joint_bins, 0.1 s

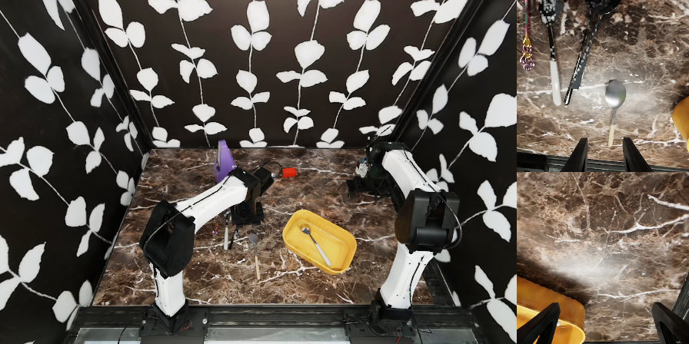R joints -3 114 99 -76 0 -3, 380 -325 124, -1 0 -100, -2 -100 0, 92. L joints -38 106 86 -71 0 -49, 271 93 112, -3 -1 -100, 18 -98 0, 34. Camera -117 60 877, 63 0 -77, 0 -100 1

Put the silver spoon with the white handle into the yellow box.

128 128 128 128 128 128 255 135 126 120 133 128 137 98
